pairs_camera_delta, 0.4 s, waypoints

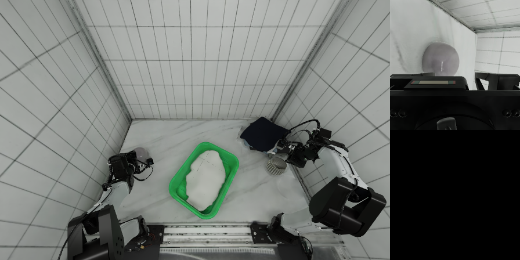R 506 151 743, -3 34 94, -62 74 -28, 44. L -346 158 785, -18 -28 94, -7 -95 -29, 74. Camera 800, 0 -65 -76

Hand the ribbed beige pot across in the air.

R: position x=+0 y=-1 z=+1 rotation rx=+0.3 ry=+0.0 rz=-0.3 grip=-1 | L: position x=+15 y=-18 z=-37 rotation rx=-1.0 ry=+11.0 rz=-4.0 grip=+1
